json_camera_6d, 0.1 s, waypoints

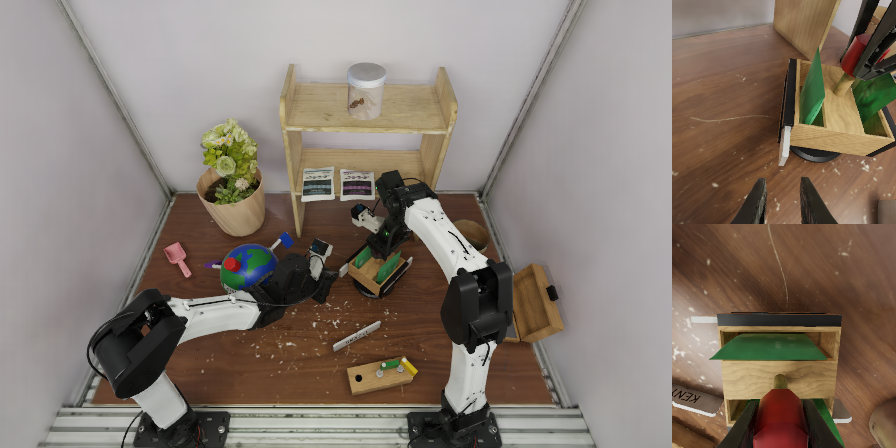R 116 71 892, -18 50 85, 68 -56 47, 30. L -14 132 888, 60 -17 78, 78 37 -51, 26. Camera 883, 0 -64 -77
{"right": {"position": [0.116, 0.071, 0.892], "rotation": [-0.713, -0.658, 0.243, 0.678, -0.561, 0.474], "gripper": 0.030}, "left": {"position": [-0.014, 0.132, 0.888], "rotation": [0.205, -0.915, -0.348, 0.775, 0.369, -0.513], "gripper": 0.026}}

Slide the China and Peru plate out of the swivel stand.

{"right": {"position": [0.116, 0.071, 0.893], "rotation": [-0.712, -0.658, 0.244, 0.680, -0.562, 0.471], "gripper": 0.014}, "left": {"position": [-0.004, 0.131, 0.899], "rotation": [0.289, -0.820, -0.493, 0.740, 0.518, -0.428], "gripper": 0.026}}
